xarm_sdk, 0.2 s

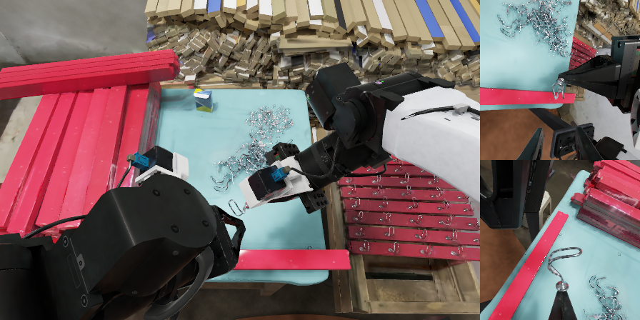R 213 -18 152, -23 73 -65, 88 43 17, 1. L 152 23 204, 44 -49 -75, 16 -78 60, 33. Camera 56 5 569, 48 1 -88, 1 -100 0
right.set_servo_cartesian([212.7, -18.3, 151.7, 165.2, -48.0, 127.3])
right.set_gripper_position(6)
left.set_servo_cartesian([151.7, 23.4, 204.5, 141.3, -15.4, 23.4])
left.set_gripper_position(299)

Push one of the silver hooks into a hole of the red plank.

right.set_servo_cartesian([208.7, -18.3, 146.9, 167.0, -50.1, 125.5])
right.set_gripper_position(0)
left.set_servo_cartesian([167.1, 27.9, 202.5, 140.6, -17.2, 29.8])
left.set_gripper_position(287)
